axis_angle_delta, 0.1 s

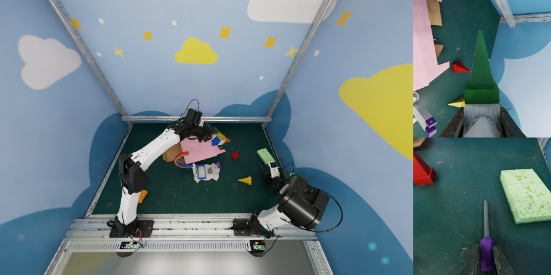R 294 -445 31, 84 19 -50, 23 -97 1, 15. L 424 -109 243, 31 -75 -58, 25 -53 81, 38. Camera -52 -56 800, 63 -2 -78, -1 -100 2

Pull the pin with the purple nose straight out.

right position: -0.1 1.0 0.2; rotation: 0.54 -0.54 0.65 3.7; gripper: 0.9
left position: 2.7 0.2 -0.3; rotation: -0.70 0.60 0.40 7.5; gripper: 0.0
